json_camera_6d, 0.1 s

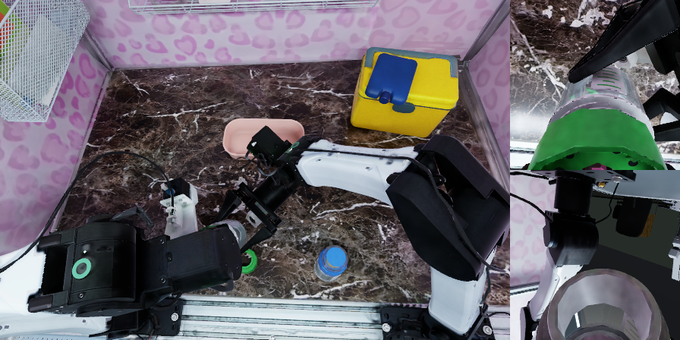R -47 123 563, -71 70 -9, 70 68 -24, 66. L -71 129 498, 27 6 96, 93 -29 -24, 68. Camera 699, -8 -46 -88
{"right": {"position": [-0.047, 0.123, 0.563], "rotation": [0.105, 0.232, 0.967, 0.695, 0.678, -0.238], "gripper": 0.066}, "left": {"position": [-0.071, 0.129, 0.498], "rotation": [-0.269, -0.954, 0.131, 0.925, -0.293, -0.240], "gripper": 0.068}}

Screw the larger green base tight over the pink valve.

{"right": {"position": [-0.047, 0.125, 0.561], "rotation": [0.101, 0.242, 0.965, 0.700, 0.672, -0.242], "gripper": 0.024}, "left": {"position": [-0.070, 0.128, 0.499], "rotation": [-0.082, -0.994, 0.066, 0.959, -0.097, -0.267], "gripper": 0.027}}
